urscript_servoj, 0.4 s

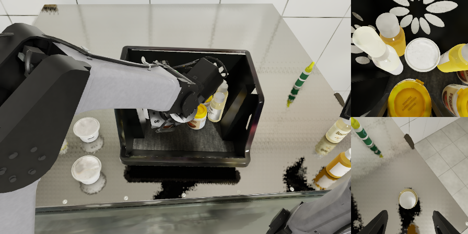R joints -52 84 55 -24 -8 -14, 254 -514 122, 47 -37 -80, -59 -80 3, 61. L joints -51 112 77 -32 -33 -55, 351 -47 69, 63 11 -77, 18 -98 0, 52. Camera -74 3 556, 63 -12 -76, -12 -99 5
servoj([-0.9112, 1.4674, 0.9665, -0.4260, -0.1312, -0.2480]) # right
rq_move(85) # right
servoj([-0.8878, 1.9594, 1.3401, -0.5589, -0.5811, -0.9546]) # left
rq_move(110) # left

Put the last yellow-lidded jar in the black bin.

servoj([-0.9236, 1.4686, 0.9587, -0.3851, -0.1877, -0.2510]) # right
rq_move(88) # right
servoj([-0.8878, 1.9594, 1.3407, -0.5583, -0.5813, -0.9463]) # left
rq_move(223) # left
